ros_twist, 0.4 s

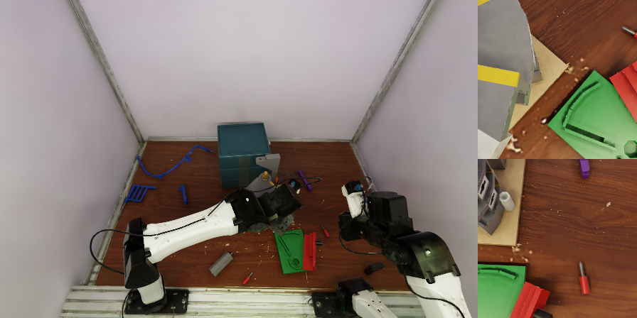R 190 -268 256, 64 11 -76, 17 -99 0, 0. L 209 -87 232, 45 -40 -80, -66 -75 0, 0. Camera -110 35 874, 64 1 -77, 2 -100 0

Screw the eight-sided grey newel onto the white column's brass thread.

right_twist: {linear: {x: 0.000, y: 0.000, z: 0.000}, angular: {x: 0.00, y: 0.00, z: 0.00}}
right_gripper: {position: 0.000}
left_twist: {linear: {x: -0.001, y: 0.000, z: -0.002}, angular: {x: -0.01, y: 0.00, z: -0.01}}
left_gripper: {position: 0.000}
